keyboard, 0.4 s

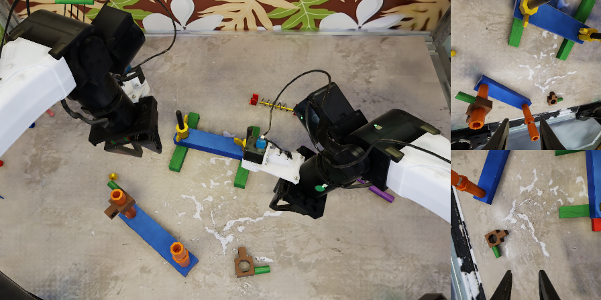R 86 580 218, -46 89 -1, 33 18 93, 27. L -137 530 289, 27 96 -7, 96 -27 5, 32. Camera 720, -1 88 48, 100 1 0

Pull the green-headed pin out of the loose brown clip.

R> d10 f32 s36 i3 q9 j5 L> d43 f23 s14 k4 q1 j2 x1
